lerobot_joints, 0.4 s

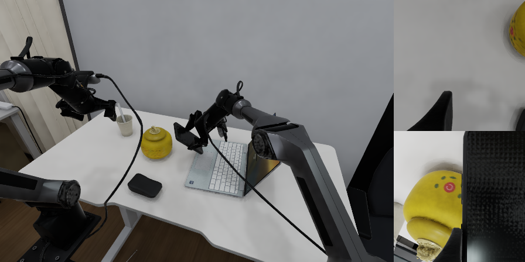R joints 37 148 -134 34 59 80, 413 132 132, -1 61 -80, -83 -45 -33, 80. L joints 15 59 -43 3 45 -3, 253 382 269, 50 15 -85, 29 -96 1, 99. Camera -189 -102 620, 77 27 -58, 33 -95 0
{"right_j1.pos": 36.6, "right_j2.pos": 148.4, "right_j3.pos": -133.9, "right_j4.pos": 34.2, "right_j5.pos": 59.4, "right_j6.pos": 79.6, "right_grip.pos": 81, "left_j1.pos": 15.3, "left_j2.pos": 59.1, "left_j3.pos": -42.8, "left_j4.pos": 2.7, "left_j5.pos": 44.6, "left_j6.pos": -3.0, "left_grip.pos": 99}

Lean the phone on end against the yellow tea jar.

{"right_j1.pos": 37.9, "right_j2.pos": 149.4, "right_j3.pos": -125.5, "right_j4.pos": 59.7, "right_j5.pos": 43.6, "right_j6.pos": 84.9, "right_grip.pos": 74, "left_j1.pos": 15.3, "left_j2.pos": 59.1, "left_j3.pos": -42.8, "left_j4.pos": 2.7, "left_j5.pos": 44.6, "left_j6.pos": -3.0, "left_grip.pos": 100}
